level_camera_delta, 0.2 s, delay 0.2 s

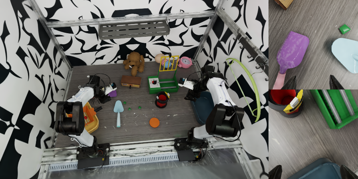R 339 776 490, -26 93 27, 43 -14 89, 86. L -204 852 510, 31 89 33, 54 12 -83, 47. Camera 940, -2 83 56, 100 2 0

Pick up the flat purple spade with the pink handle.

R500500500500500500500 L461502516482523507499
